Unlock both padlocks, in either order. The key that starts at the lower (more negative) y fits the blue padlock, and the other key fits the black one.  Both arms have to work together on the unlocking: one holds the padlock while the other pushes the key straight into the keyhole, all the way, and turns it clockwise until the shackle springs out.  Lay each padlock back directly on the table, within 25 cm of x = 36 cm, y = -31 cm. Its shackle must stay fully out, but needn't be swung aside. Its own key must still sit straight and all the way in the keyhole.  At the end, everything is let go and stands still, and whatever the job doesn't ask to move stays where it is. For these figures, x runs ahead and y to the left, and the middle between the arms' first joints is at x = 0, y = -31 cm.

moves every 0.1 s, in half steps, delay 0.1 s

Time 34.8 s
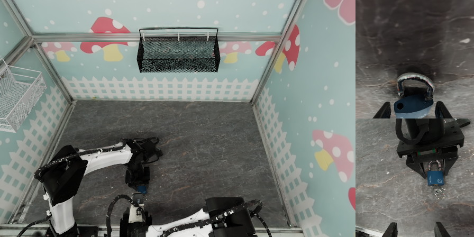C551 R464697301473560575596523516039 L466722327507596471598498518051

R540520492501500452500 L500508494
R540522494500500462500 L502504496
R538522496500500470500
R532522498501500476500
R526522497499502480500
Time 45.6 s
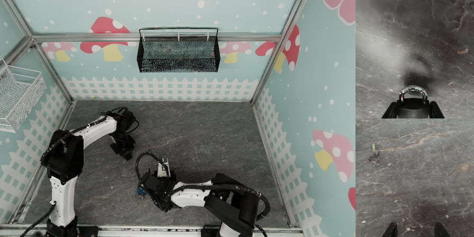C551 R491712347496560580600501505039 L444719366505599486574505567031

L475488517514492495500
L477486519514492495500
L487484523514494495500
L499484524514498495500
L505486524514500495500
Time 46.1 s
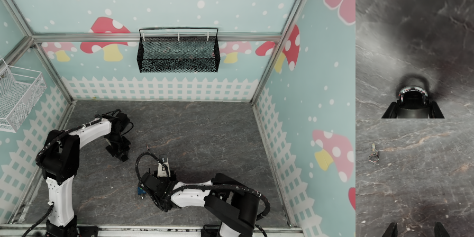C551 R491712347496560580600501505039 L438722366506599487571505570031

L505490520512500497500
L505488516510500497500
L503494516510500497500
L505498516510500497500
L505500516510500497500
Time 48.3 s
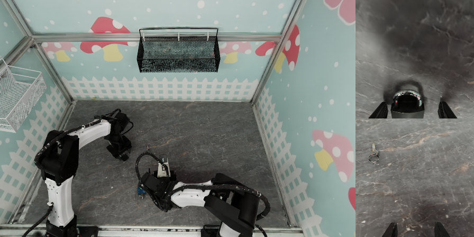C551 R491712347496560580600501505039 L439723368508599492571500571051

hold
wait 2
R483498519 L500496502496500494500
R466498538500498500500 L500494500491500490500
R447494555500496500500 L500494500487500487500
R441490561500494500500 L502500494481500485500
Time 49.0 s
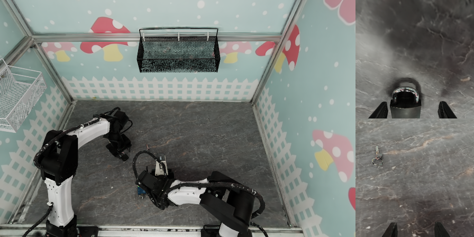C551 R487712351497560580600500504039 L439721370511599493570497571051

R437488560500492502500 L503506488479502485500
R437492558498490502500 L505506484477502485500
R443498555498490502500 L503504484479502485500
R451502549498492502500 L505504486479502485500
R460504540498492502500 L505506484481502487500
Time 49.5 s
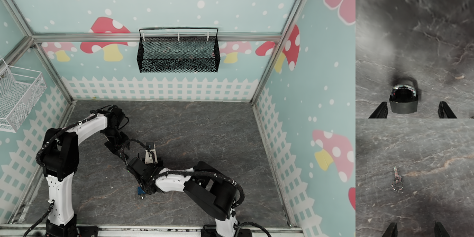C551 R475711363495559580600499507039 L439719371519597484570498571051

R469502528498494502500 L505508484483502489500
R477506523498494502500 L505508482485502491500
R481510521498494504500 L503508486488502493500
R485514521498494504500 L503508488488502493500
R485512521498496504500 L503510490490500495500
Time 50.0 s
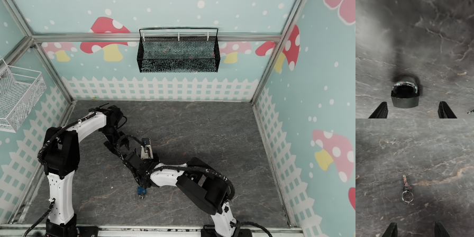C551 R472713367494560580600498509039 L439719370523595479571498571051

R483508521500496506500 L503510488490500495500
R481504521500496506500 L503510488490500495500
R483506521500496506500 L503510490490500495500
R485504517500496506500 L502508492490500495500
R489502513500496506500 L502504494494500496500
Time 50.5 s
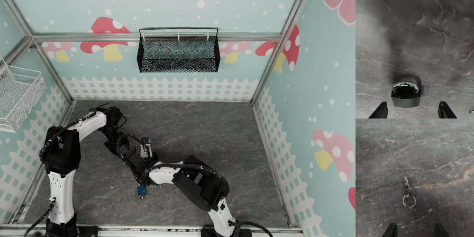C551 R470715369494560579600498509039 L439720369526593475571499571051

R490498509500496506500 L502500496
R490496509500496506500
R492498508500496506500
R492498508500498506500
R494498506
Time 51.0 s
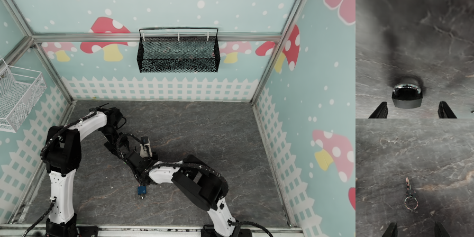C551 R470715370492560580600499510039 L439720369527593474571500571051

R496500502
R496500500
hold
hold
hold
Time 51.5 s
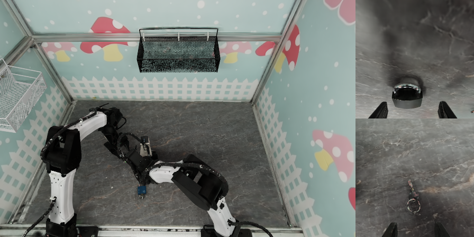C551 R469715371491560579599501511039 L439720369527593474571500571051

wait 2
R499508510
R497514522
R496522532
R494522534
R492516529
R491510523502500502500
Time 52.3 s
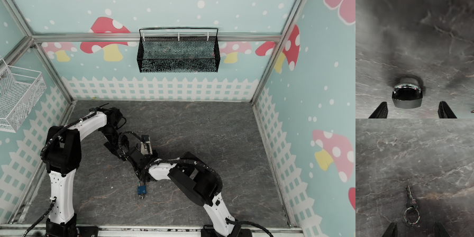C551 R469720376493561579600500509039 L439720369527593474571500571051

R491504517
R493504514
R497506514
R497510514
R497512514
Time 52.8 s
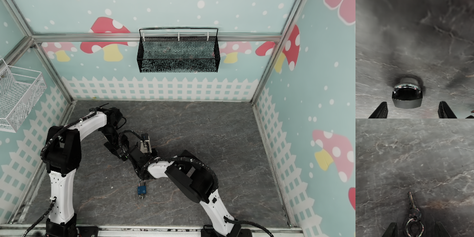C551 R468722378493560580600500509039 L439720369527593474571500571051

R497510510
R496504506
R496498504
R496496504
R498496502
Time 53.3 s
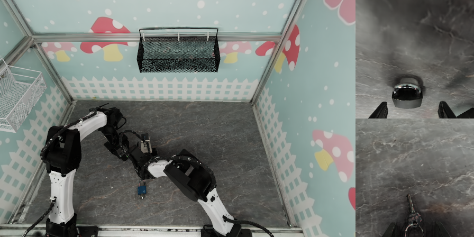C551 R468723380492560580600500509039 L439720369527593474571500571051

hold
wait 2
R500502504500502502500 L500504496
R500504506 L500508492500504500500
R501506510 L499512488
R498506508 L499514486
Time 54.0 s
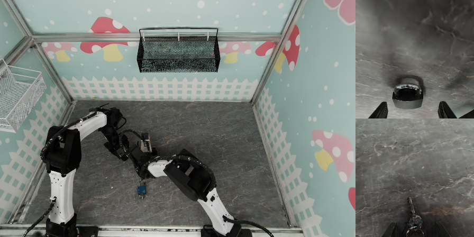C551 R468723380492560580600501509039 L439721368527592473571500570051

R498508506 L500514492
R496506504 L500510498
R496506504 L500504504506504500500
R498506504
R498504502
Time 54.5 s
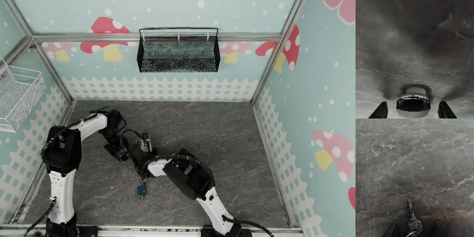C551 R467725381492560580600501509039 L439723367527592472571500570051

hold
R498502500500502500495 L500500498502502500495
R498502500500502500495 L500500498502502500495
R500502500500502500490 L500498500502502500490
R502502498500500498490 L500496502502500500490
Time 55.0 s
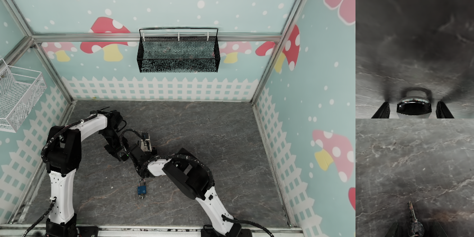C551 R467725382492560580600502509033 L438723367526592472572500569045

R502502498500502500490 L500494502502500500490
R502502498500502498490 L502494502502500500490
R502502498500500500490 L502494502502500500490
R502500498500500500490 L502496500500500500490
R502500498500500500492 L502498498500500500495
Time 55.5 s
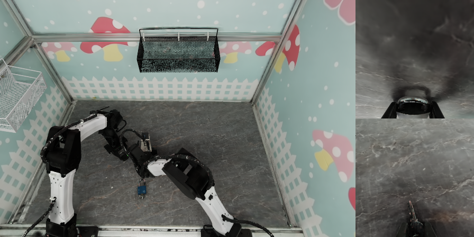C551 R467725382492560580600502509016 L438723367526593473572500569031

R502500498500502498492 L502498498500500500495
R502500498500500498495 L502498498500500500495
R502500498500500498495 L500498500500500500505
R504502498500500498505
hold
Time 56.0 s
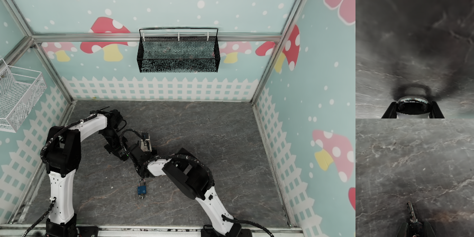C551 R467725382492560580600502508016 L439723367526593473572500569031

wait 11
R500484498 L500482500
R500468498 L500466500
R499450484498492502500 L500456500500498500500
R494432470496484506500 L502450504502496498500
R489422449497476512500 L504450498500494498500
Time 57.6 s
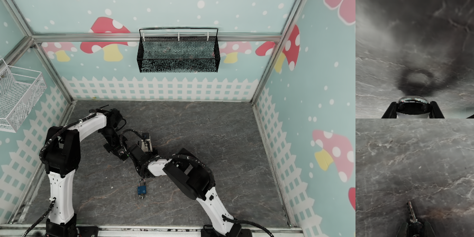C551 R470724380493561579600499509016 L439719367526593473572500569031

R480420433497470516500 L506452494500492500500
R474434431497468516500 L508456492498492500500
R468446424497466518500 L513458487498490498500
R466452422497464520500 L519460483500492498500
R466454426497466520500 L523466479500492498500
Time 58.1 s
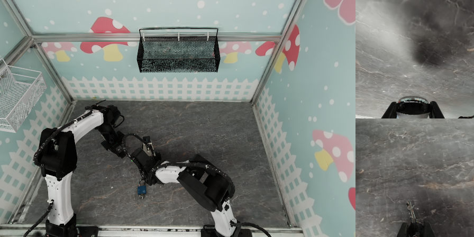C551 R471716365479564574597503525016 L439711366526593475570500572031

R458450432499468522500 L527476474498492498500
R453448443499472522500 L526488470496492498500
R455454446499474522500 L524498471494492498500
R457458454499476520500 L523500475494492498500
R462462462501480518500 L521498485498492496500
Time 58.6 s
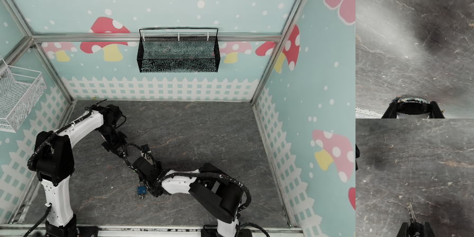C551 R468713354467565568592509537016 L442707362526593476568500573031

R459462476501482518500 L521498489498492496500
R455462486501484518500 L520500491500494496500
R454462493501484518500 L520502493500496494500
R452462495503486518500 L520502493500496494500
R450460497503486518500 L520502493500496494500
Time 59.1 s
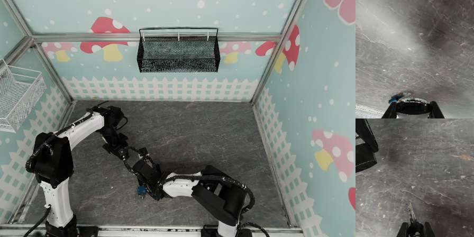C551 R466713350461566564589511543016 L444707359526593475566501575031

R446460497503486518500 L522502493500496496500
R450460499503486518500 L520502495500496496500
R452460503503488516500 L516502497500496496500
R456462502505490516500 L512502499500496494500
R460464504505492516500 L510502499500496494500
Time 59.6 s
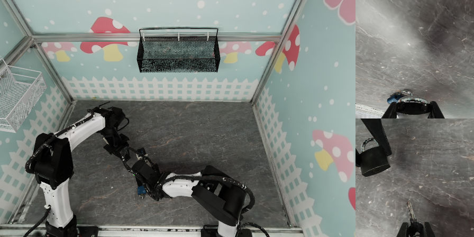C551 R463712349457566562588513547016 L445707358526593476566501575031

R462466504505492514500 L510502501500498494500
R464466504503492514500 L510502501
R468470504503494512500 L508502502
R478480501502496508500 L506502500
R490492499 L504502500
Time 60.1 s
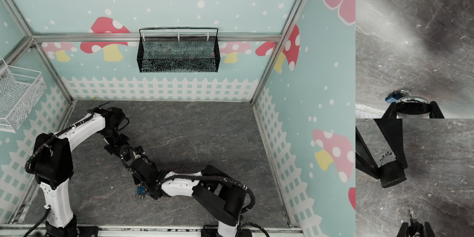C551 R459708349452562562585517549016 L446707358528593476565500576031

hold
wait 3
R496500506
R490498509
R487498513500500496500
R491502511
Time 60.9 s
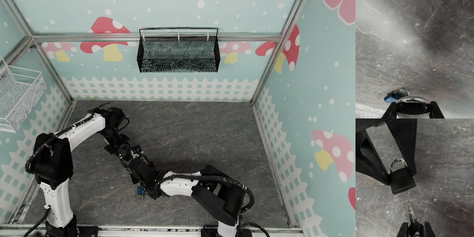C551 R456707350450561562585518550016 L446707358529593476565499576031

R497508510500502494500
R505514510498502492500
R506516508498502492500
R506512508498502492500
R508510504498502494500
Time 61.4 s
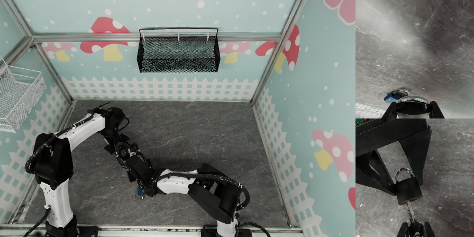C551 R454706352450560562584518551015 L446707358529593476565499576031

R510512503498502494500
R512514501498502494500
R512514501498502494500
R512514501498502494500
R510514501498502494500
R510512501498502494500
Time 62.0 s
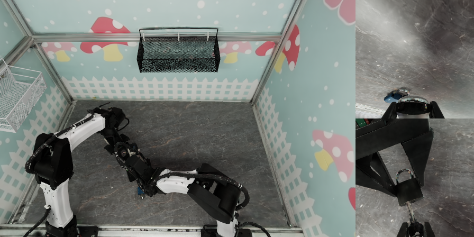C551 R454707352450561562584517551015 L446707358529593476565499576031

R508508502
R506502504
R504500504
R502498504
R502498504
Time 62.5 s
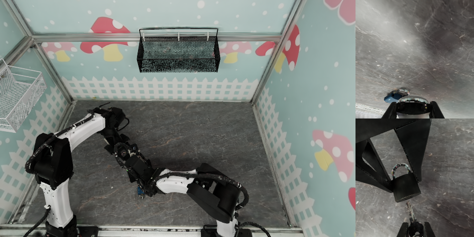C551 R455708351452563561585516550015 L446707358529593476565499576031

R502498504
R500498504
R500498502
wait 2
R498496500
R496496498500502502500
R494496502
R494496506500504502500
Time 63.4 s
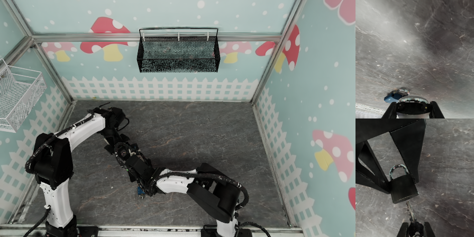C551 R455708352453562562585515550015 L446707358529593476565499576031

R494498504
R496500502
R496502502
R494502502
R494502502
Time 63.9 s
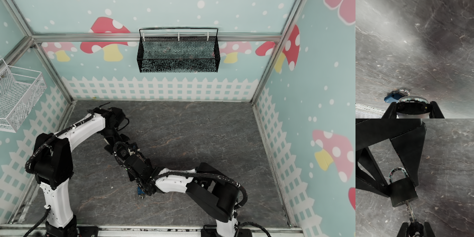C551 R455708353453562563586515549015 L446707358529593476565499576031

R494502502
R494498502
R494498502
R494498502
R494498502
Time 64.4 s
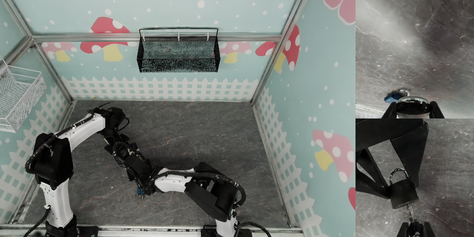C551 R454708353453562563586515549015 L446707358529593476565500576031

R494498502
R496498502
hold
hold
hold
R492498506500500500490
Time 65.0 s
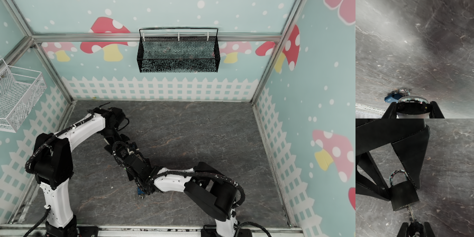C551 R454708353453562563586515549015 L446707358529593476565500576031

R487498511
R489498511
R490498509
R490498509
R489498511
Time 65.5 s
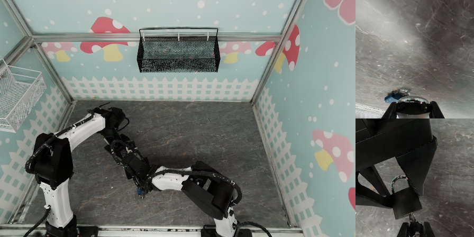C551 R452708355454562563586515548015 L446707358529593476565500576031

R489498511
R490498509502498502490
R492498504504498504490
R494498500506498506490
R494498500506498506490
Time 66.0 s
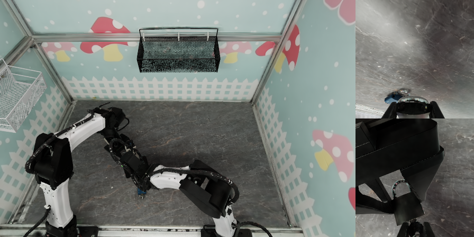C551 R451708356454563563586515548015 L446707358528593476565500576031

R494498500504498506490
R494498500504498506490
R494498498504498506490
R494498498504498504490
R494498498
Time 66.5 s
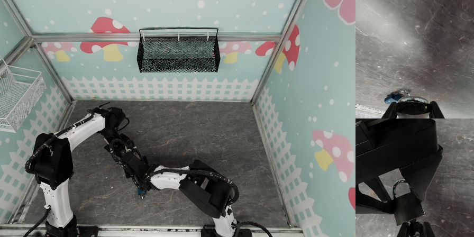C551 R450708356453561564586516548015 L446707359528593476565500576031

R494498498
R494498498 L502500496
R496498498 L504500496
L504500496
L504500496
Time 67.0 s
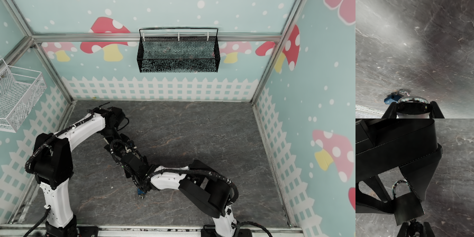C551 R450708357453560564586516549015 L446707359528593477565499576031

L504500496
L504500496
R500498504489498511490 L504500496
R500498506475498519490 L504500496
R498498502463498528490 L504498496
R498498500458498534490 L504498494
R498496494454498537490 L503496490
R498494492454496539490 L503494488
R497494490452496539490 L505494486
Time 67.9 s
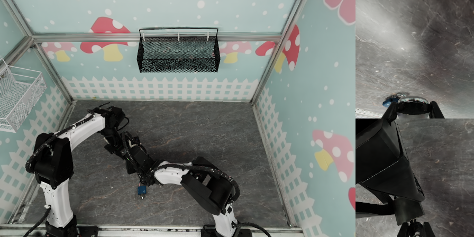C551 R450709358441563551581540543015 L445708360528594478565499576031

R497494490454496539490 L505494486
R497494490454498539490 L505492486
R497492490454498539490 L505494488
R498494492454498541490 L507494490
R498494496454498541490 L506494494
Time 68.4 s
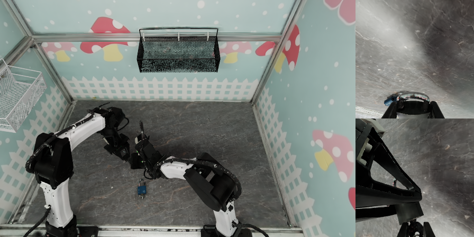C551 R450709357427560534568566530015 L445708359528593476565500576031

R496494498468500530490 L504496498
R494494500479500519490 L504496498
R496494500491502511490 L504496498
R496494502494502506490 L504496502
R496494506 L506498504
